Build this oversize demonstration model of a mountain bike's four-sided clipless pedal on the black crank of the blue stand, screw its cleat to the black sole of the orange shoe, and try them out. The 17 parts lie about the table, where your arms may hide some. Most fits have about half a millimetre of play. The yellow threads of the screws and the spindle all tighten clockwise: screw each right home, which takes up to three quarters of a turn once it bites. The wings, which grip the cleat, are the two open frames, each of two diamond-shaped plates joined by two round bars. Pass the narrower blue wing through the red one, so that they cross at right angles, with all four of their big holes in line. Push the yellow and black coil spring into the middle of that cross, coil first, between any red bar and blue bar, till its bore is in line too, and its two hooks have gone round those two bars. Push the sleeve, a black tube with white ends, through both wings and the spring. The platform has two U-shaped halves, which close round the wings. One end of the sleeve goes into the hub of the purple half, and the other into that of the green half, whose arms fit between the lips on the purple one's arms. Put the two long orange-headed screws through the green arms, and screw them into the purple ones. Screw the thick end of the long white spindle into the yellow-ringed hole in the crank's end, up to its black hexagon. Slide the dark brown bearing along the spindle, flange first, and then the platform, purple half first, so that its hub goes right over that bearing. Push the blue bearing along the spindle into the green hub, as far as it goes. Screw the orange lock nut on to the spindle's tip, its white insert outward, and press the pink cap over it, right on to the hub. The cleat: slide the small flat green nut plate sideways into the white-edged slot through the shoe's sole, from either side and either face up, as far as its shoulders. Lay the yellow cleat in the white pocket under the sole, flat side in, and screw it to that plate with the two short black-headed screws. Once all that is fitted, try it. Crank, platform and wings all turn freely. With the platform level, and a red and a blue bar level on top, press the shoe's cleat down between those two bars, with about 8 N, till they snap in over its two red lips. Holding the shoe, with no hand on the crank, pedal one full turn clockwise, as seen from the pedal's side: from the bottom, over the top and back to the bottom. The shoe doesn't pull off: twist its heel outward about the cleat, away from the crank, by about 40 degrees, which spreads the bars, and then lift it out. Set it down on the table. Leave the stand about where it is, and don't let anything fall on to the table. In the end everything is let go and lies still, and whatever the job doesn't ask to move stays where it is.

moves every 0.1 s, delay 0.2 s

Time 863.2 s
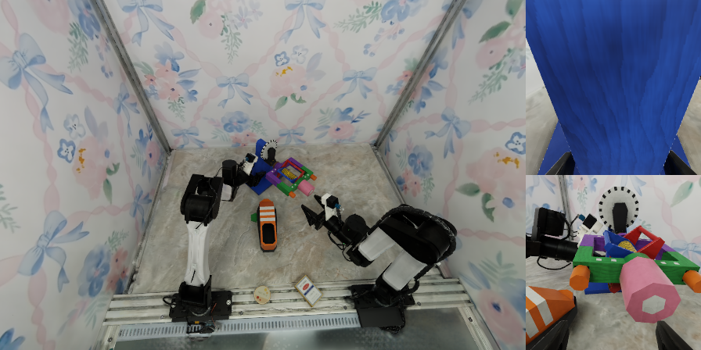C552 R544677359438499579579500562066 L498697416570526567569499428066

R500497500 L501499500500501500460
R500496500 L500499500501500500461
R500496500 L500500500500500500461
R500496500 L500499500500500500461
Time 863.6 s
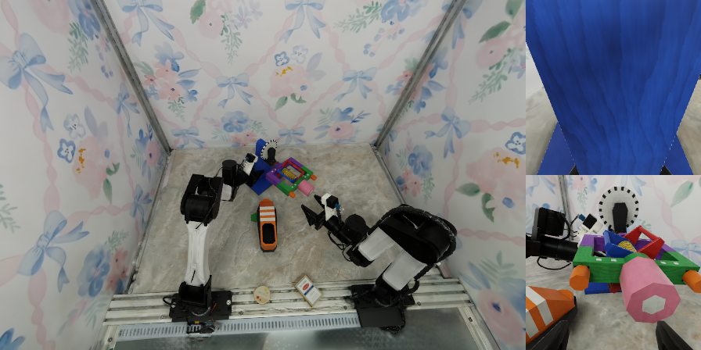C552 R544677359438499579579500562066 L498697416570526567569499428040

R500497500
R500497500
R500496500
R500497500
R500497500
R500497499
R500496500
R500496500
R500497500
R500497500
R500496500
R500496500
R500497500
R500497500 L491499504
R500496500 L481499509500499500490
R500496500 L477499512500498500490
R500496500 L471499515
R500497500 L467499517500496499490
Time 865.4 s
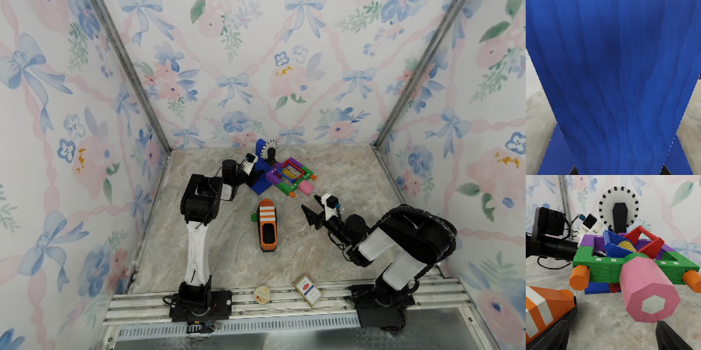C552 R544677359438499579579500562066 L498697416570527566568500427040

R500496500 L463499519500494499490
R500496500 L462498518500493499490
R500496500 L461498519500492499490
R500496500 L462498518500491498490
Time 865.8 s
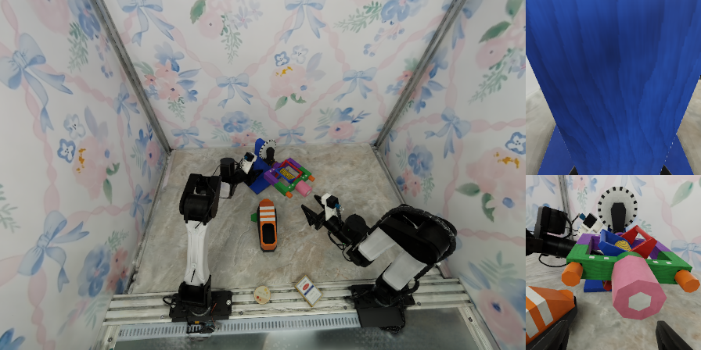C552 R544677359438499579579500562066 L497697417573527563565500424040

R500496500 L463498518500490498490
R500497500 L471499513500492498490
R500496500 L476499510500494498490
R500496500 L480499508500496498490
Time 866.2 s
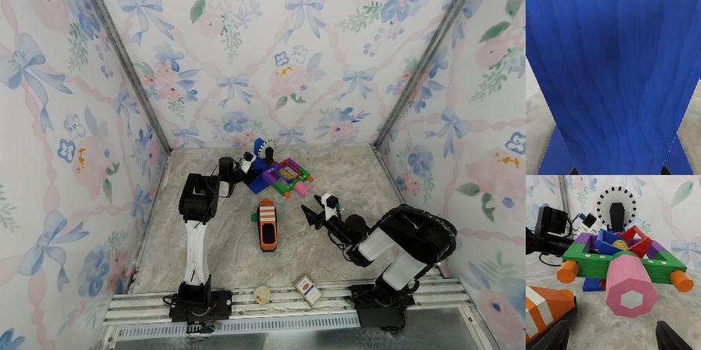C552 R544677359438499579579500562066 L496697417574527562564500423040

R500497500 L481499508500496498490
R500497500 L483500506500497499490
R500496500 L486500505
R500497500 L488500503500499499490
R500497500 L490500502
R500496500 L493501500500501499490
R500496500 L494501499
R500497500 L494501499
R500497500 L494501500
R500497500 L494501500
R500496500 L493501500
R500496500 L494501500
R500497500 L494501499
R500496500 L494501499
R500496500 L494501499
R500496500 L494501499
R500496500 L495501499
R500496500 L495501499
R500496500 L496501500
R500496500 L497501500
R500497500 L497501500
R500496500 L497501500
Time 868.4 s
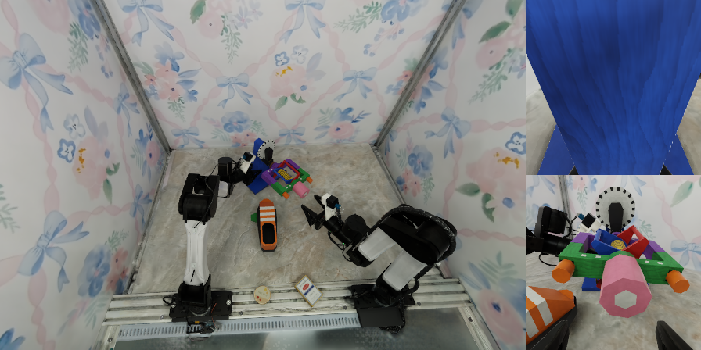C552 R544677359438499579579500562066 L496697417575527561563500423040

R500497500 L497501500
R500497500 L497501500
R501496500 L497501500
R500496500 L497501500
R500497499 L497500500
R500497500 L497501500
R501496500 L497501500
R505494493 L497501500500500499527
R509492486 L497501500500500499527
R514490480 L487498494500500499524
R515490479 L485497487
R515496479 L485494480
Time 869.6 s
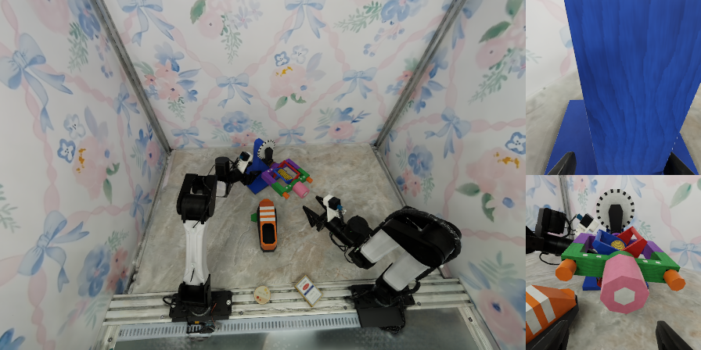C552 R546675357438498579579500562066 L492697417575526561563499422065

R514504480496500497500 L482484480
R509516488492500495500 L485468482506500502500
R503531496487500491500 L489461483508501503500
R498549504481500488500 L494461485507501503500
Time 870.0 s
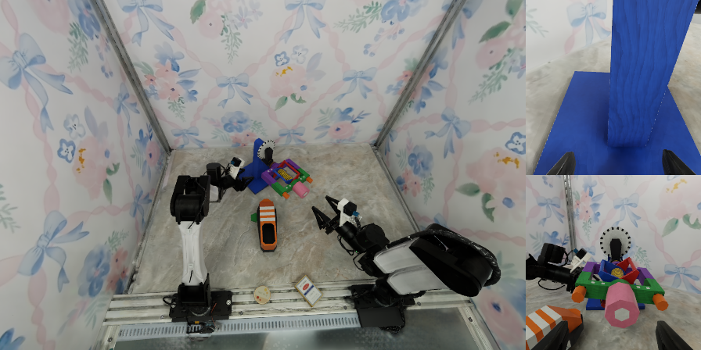C552 R552662349439482577579500562066 L483701411574528560565492424065

R497555505480500486500 L497467487505502503500
R498553505480500487500 L500474488503501503500
R498553505480500487500 L504483490501501503500
R498551504481500487500 L505486491501501503500
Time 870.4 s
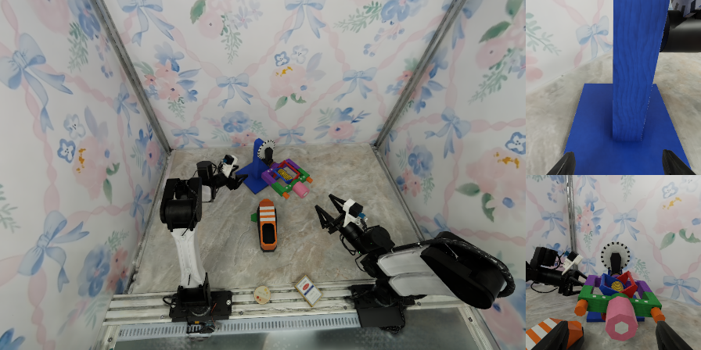C552 R552659348440478577579500562066 L478691407574525562565496424065

R497546504483500488500 L505486492501501503500
R497540503485500490500 L504485492501501503500
R498535502487500491500 L504483493502501503500
R498531502488500492500 L504483493502501503500
